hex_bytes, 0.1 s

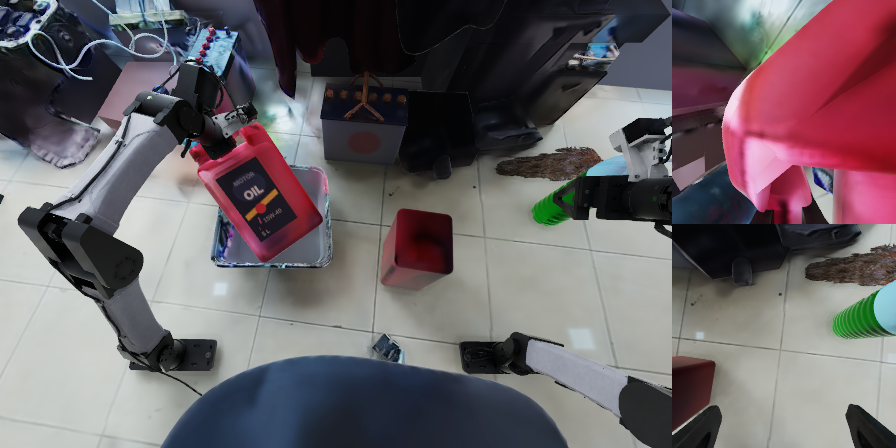R 443 429 222, 1 88 48, 100 0 -2, 92. L -292 557 456, -9 86 50, 53 47 -71, 13. Camera 749, -1 93 37, 100 1 0

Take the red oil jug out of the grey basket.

8008008008008008000008157EE7988777F9815FFF
